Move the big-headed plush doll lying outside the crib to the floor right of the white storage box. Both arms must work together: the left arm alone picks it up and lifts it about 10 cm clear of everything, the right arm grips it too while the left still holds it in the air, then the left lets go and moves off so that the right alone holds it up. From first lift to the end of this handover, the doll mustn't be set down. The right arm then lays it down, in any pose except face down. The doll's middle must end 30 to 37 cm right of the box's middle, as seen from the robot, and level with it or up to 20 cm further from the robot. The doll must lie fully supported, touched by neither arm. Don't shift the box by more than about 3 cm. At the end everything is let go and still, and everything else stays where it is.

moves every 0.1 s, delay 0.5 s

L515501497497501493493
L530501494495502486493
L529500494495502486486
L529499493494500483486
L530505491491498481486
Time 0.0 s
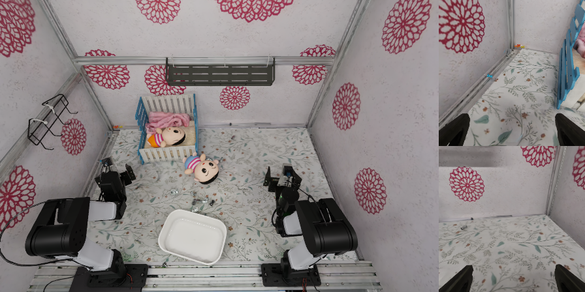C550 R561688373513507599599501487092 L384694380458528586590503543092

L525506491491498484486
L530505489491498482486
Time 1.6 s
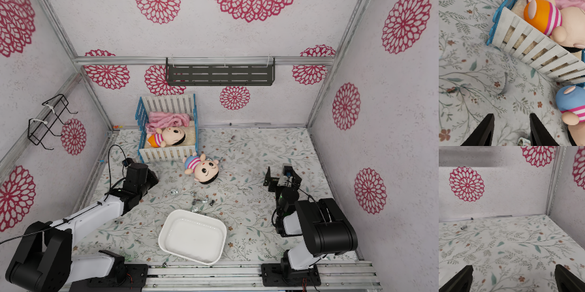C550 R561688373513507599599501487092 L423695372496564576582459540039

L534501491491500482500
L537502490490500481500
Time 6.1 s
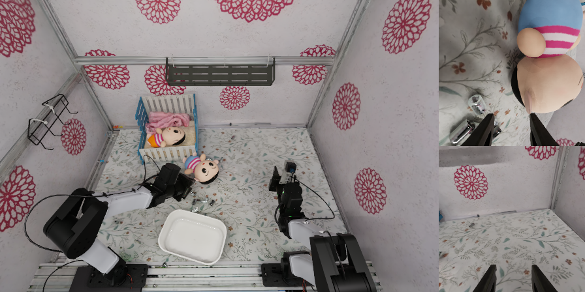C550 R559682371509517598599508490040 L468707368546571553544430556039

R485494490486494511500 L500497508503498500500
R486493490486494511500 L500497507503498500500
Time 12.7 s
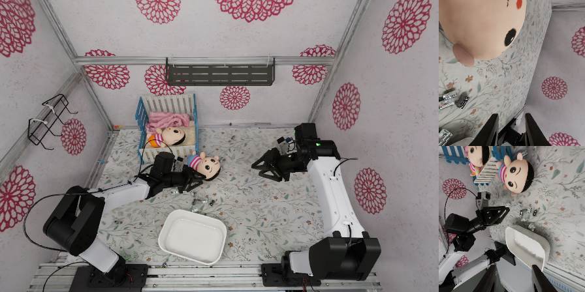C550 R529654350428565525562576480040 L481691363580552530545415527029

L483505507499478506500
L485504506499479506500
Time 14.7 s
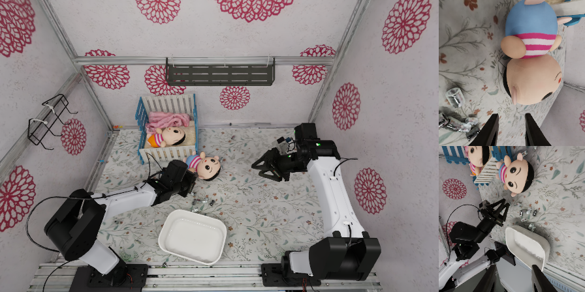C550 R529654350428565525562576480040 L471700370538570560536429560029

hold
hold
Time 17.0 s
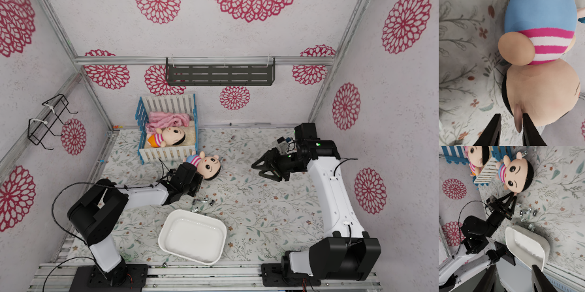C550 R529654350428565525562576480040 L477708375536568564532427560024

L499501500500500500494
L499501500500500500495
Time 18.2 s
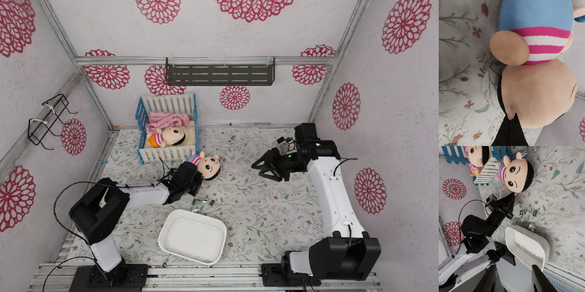C550 R529654350428565525562576480040 L478707376536567565532426559002

L514472489508530490499
L517467489510531489499
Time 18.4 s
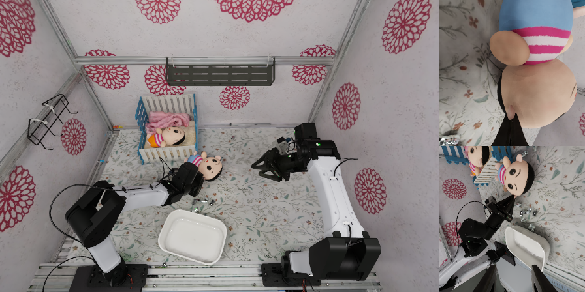C550 R529654350428565525562576480040 L480703373539566564534425557002

L518465488510531488499
L518465488510532488499
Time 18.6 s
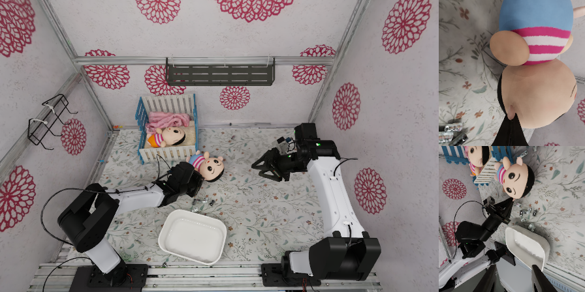C550 R529654350428565525562576480040 L480702371547565560537424553002

L518464488510532488499
L519464490511532487499
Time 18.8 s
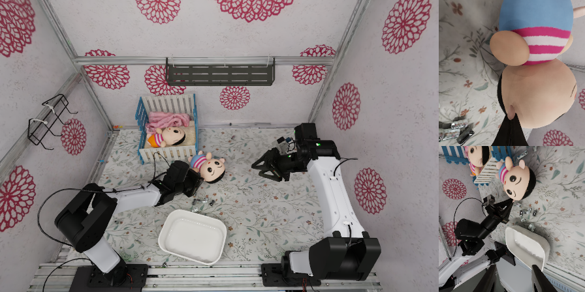C550 R529654350428565525562576480040 L480701370555563555541423549002

L519466491511532487499
L519472489509532489499
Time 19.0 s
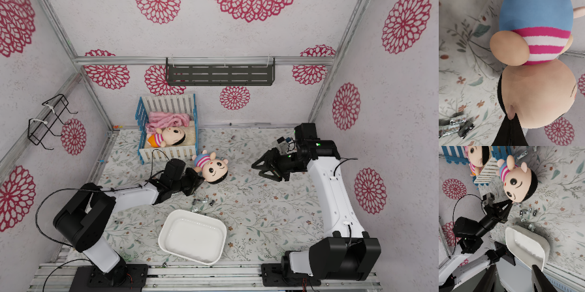C550 R529654350428565525562576480040 L481700369564560548543420542002

L517475488508532489499
L516474488508533489499
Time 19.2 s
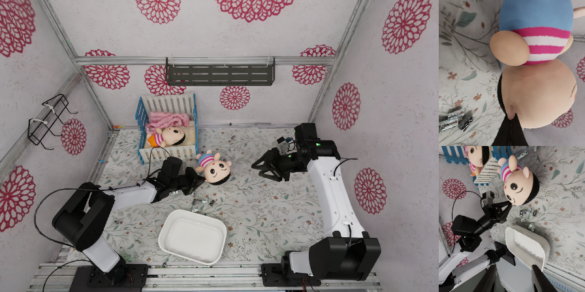C550 R529654350428565525562576480040 L483697368572556541545418535002

L514475487507533489499
L513477486506532489499
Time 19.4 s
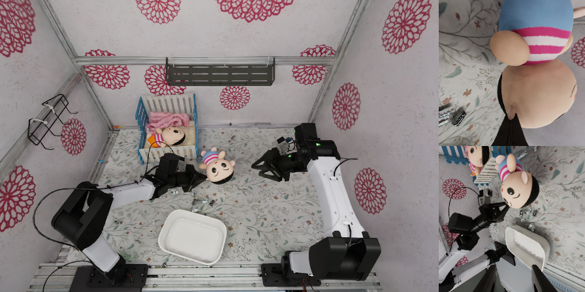C550 R529654350428565525562576480040 L485693367580550533544414525002

L512479484506532489499
L511480483505532489499
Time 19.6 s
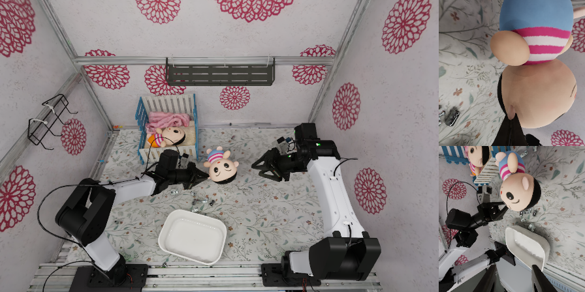C550 R529654350428565525562576480040 L487690367586546524543411516002

L509480483504532489499
L504483483502524491499
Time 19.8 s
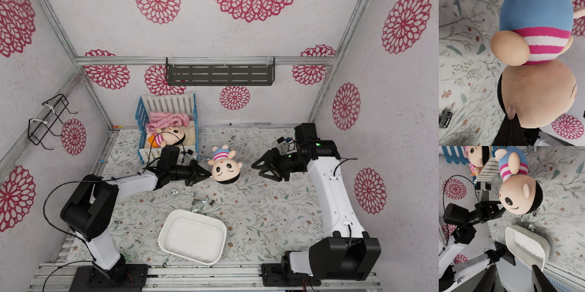C550 R529654350428565525562576480040 L490688367590541513541409507002

L498487483499516493499
L494491483497510495499
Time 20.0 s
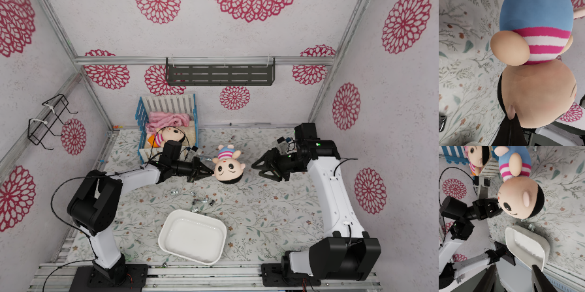C550 R529654350428565525562576480040 L492685367593537502538407499002

L495491488497507495499
L496489492498505495499
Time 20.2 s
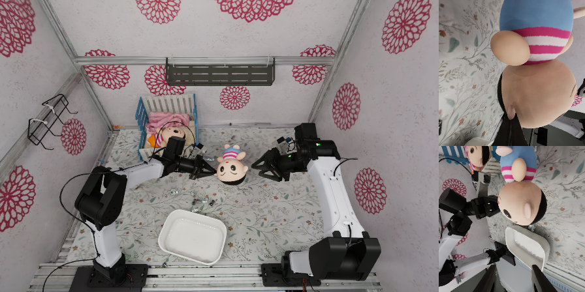C550 R529654350428565525562576480040 L495683367593534491534406490002

L497488494498504495499
L498489496498504495499
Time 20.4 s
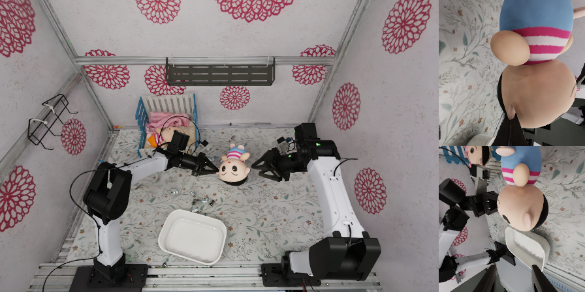C550 R529654350428565525562576480040 L497682366593533482530406484002

L499490497499503496499
L500494497499502497499
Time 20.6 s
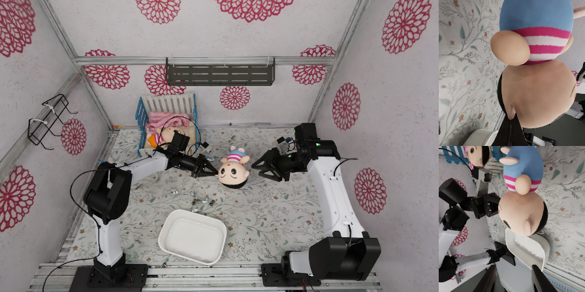C550 R529654350428565525562576480040 L496682364592532479529406484002

L500499498
hold
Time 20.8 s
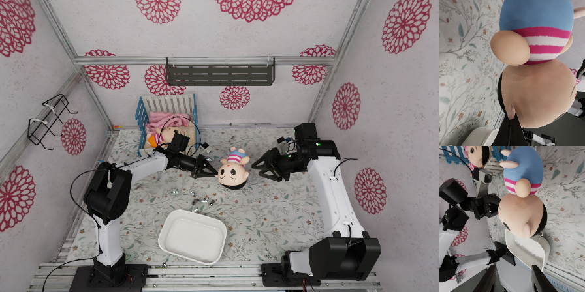C550 R529654350428565525562576480040 L496682364592532477528405484002

hold
L500502500
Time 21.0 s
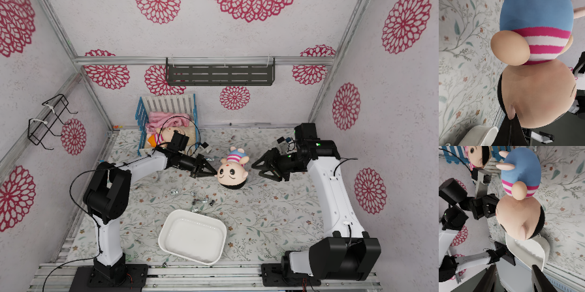C550 R529654350428565525562576480040 L495681363592529476526405484002

L500502500
L500502500
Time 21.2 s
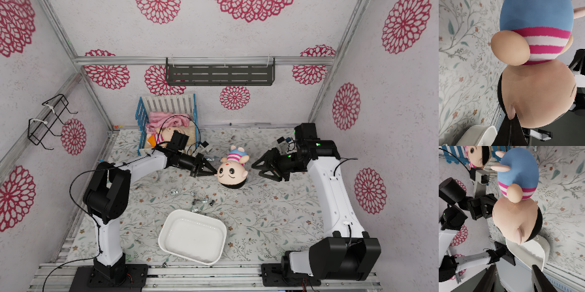C550 R529654350428565525562576480040 L495679363593528474524404484002

L500502500
L500502500
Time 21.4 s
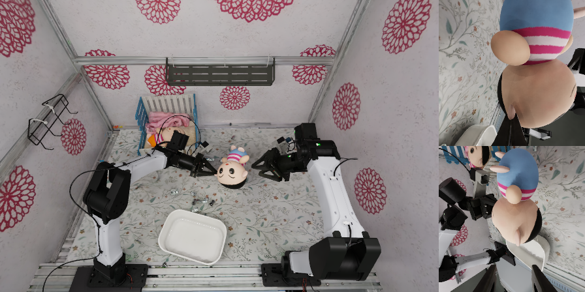C550 R529654350428565525562576480040 L495679363593527474524404484002

L500502500
L500502500
R493509501501502501500 L500502500
R487517502501503501500
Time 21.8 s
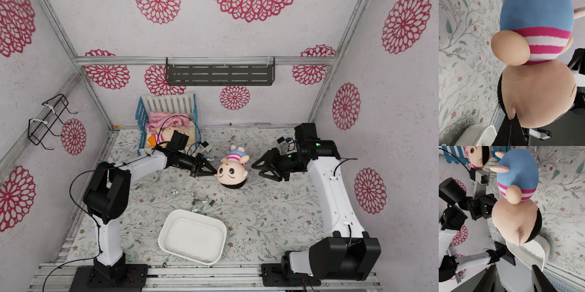C550 R529654350428565525562576480040 L495679363593527474524404485002

R488518502501503501500
R486512504503503501500
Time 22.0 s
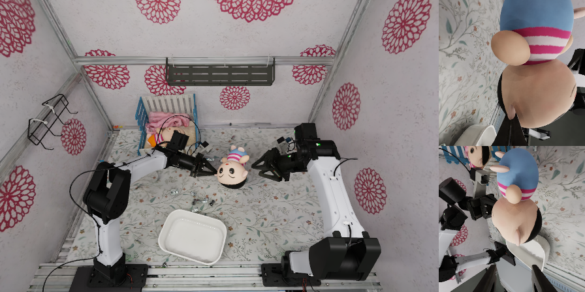C550 R529654350428565525562576480040 L495679363593527474524404485002

R487507507504503501500
R488507505504502501500
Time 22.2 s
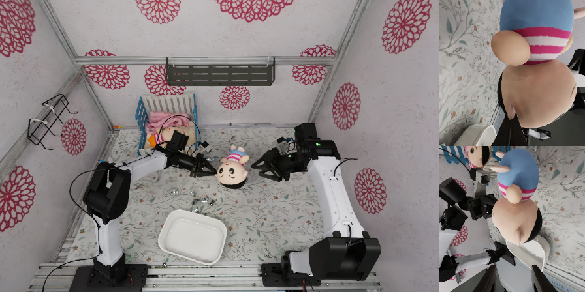C550 R529654350428565525562576480040 L495679363593527474524404485002

R489506504503501501500
R491505504503501501500
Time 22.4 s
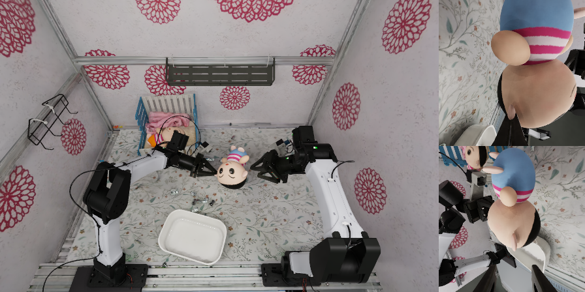C550 R527658350429565525561576478040 L495679363593527474524404485002

R491504502
R493502501
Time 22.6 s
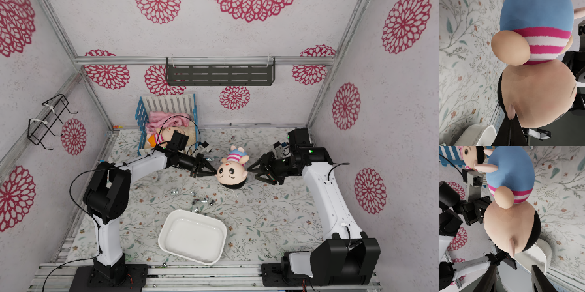C550 R526660351429565526561576477040 L495679363593527474524404485002

R493502500
R493502500
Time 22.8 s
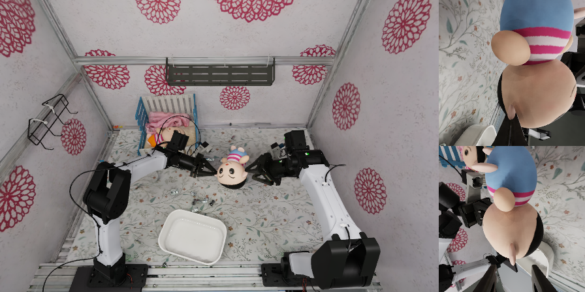C550 R524662352428564527560577477040 L495679363593527474524404485002

R493503499
R495502498
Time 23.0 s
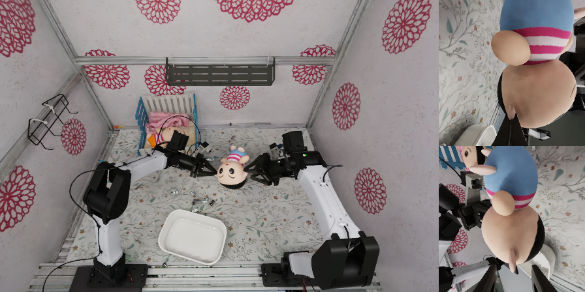C550 R523663353428564528559577477040 L495679363593527474524404485002

R497500498
R497500498
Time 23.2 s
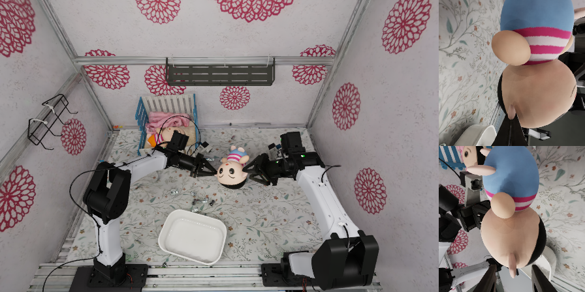C550 R522664353428564528559577477040 L495679363593527474524404485002

R497500497
R497501497
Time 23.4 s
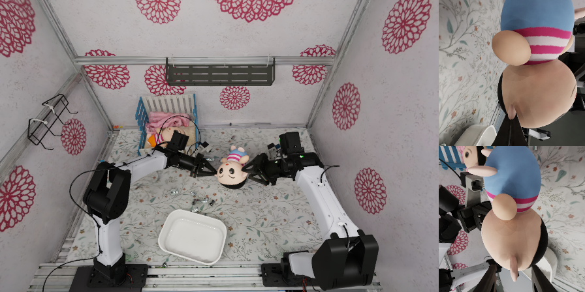C550 R521664354428563529559577477040 L495679363593527474524404485002

R498500497
R498500499501500499460
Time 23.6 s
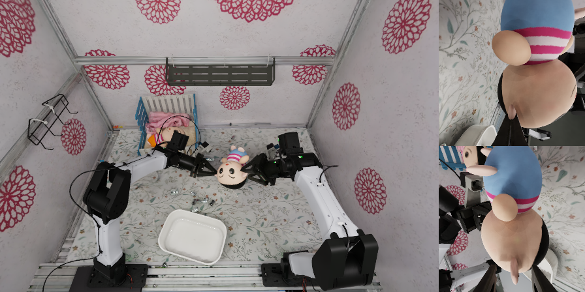C550 R521664354428563529559577477040 L495679363593527474524404485002

R498500500501500500460
R499501500500500500483
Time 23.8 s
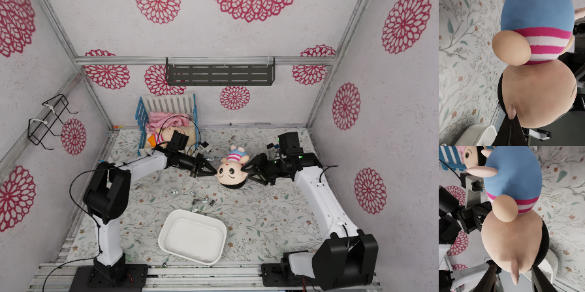C550 R520664354428563529559577477040 L495679363593527474524404485002

hold
hold
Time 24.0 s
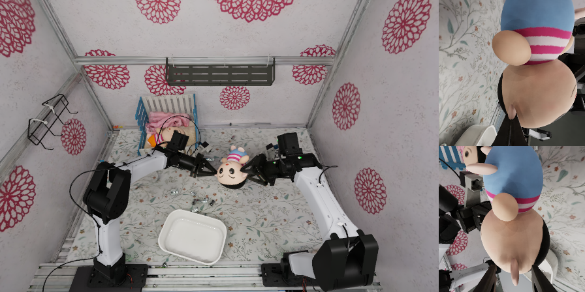C550 R520665354428563529559577477040 L495679363593527474524404485002

hold
L500500499500500500525
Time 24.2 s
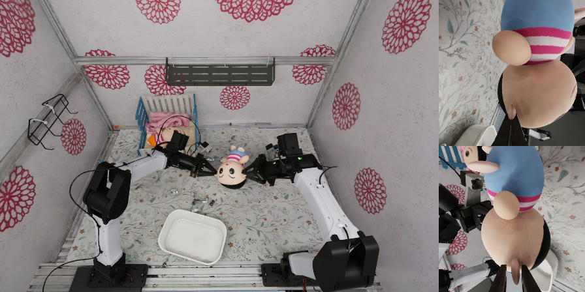C550 R520665354429564529560577478011 L495679363593527474524404485002

L500500499500500500525
L498502500500500500527
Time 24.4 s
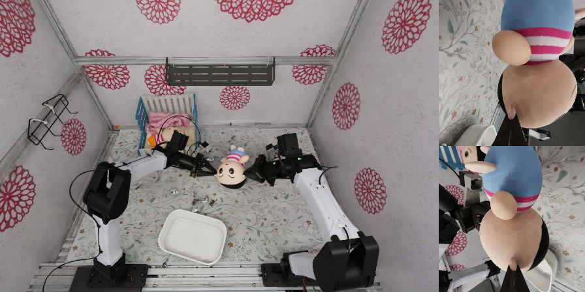C550 R520665354429564530560577478002 L495679363593527474524404485002

L497502500501500500511
L487499503501501500506
L477495505
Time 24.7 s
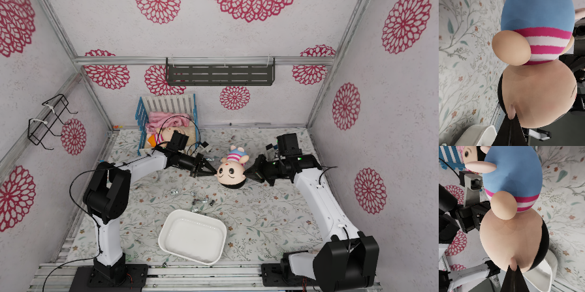C550 R520665354429564530560577478001 L495679363593527474524404485005

L464490509
L458485510
